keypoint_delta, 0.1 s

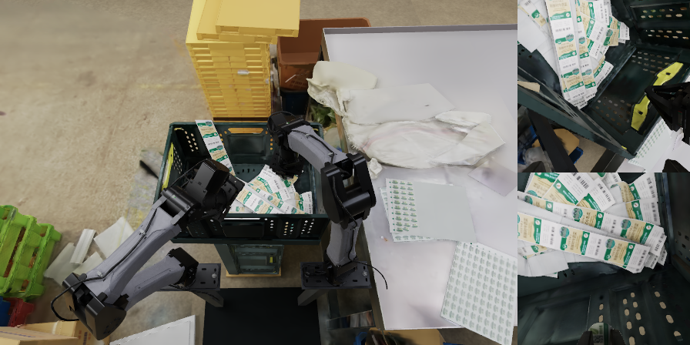R 86 879 469, 1 100 -1, 95 -1 -30, 13. L -78 774 351, 38 81 45, 52 -59 61, 80. Camera 1008, -1 88 48, 100 1 0

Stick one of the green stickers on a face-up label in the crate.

R469539513501500501491501499 L495513502492520488489502489
